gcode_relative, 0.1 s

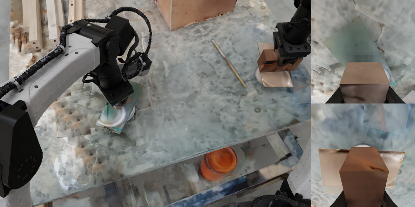R 404 -409 108, -1 -1 -100, -99 10 1, 40. L 352 73 97, 4 -3 -100, -88 -48 -2, 51. Camera 2 1 718, 45 -5 -89, -13 -99 -2

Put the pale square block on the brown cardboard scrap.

T1 G91 G1 X0.0 Y0.0 Z0.0 A0.0 B0.0 C0.0 S28.8
T2 G91 G1 X-0.5 Y0.2 Z-0.3 A0.0 B0.0 C0.0 S40.3
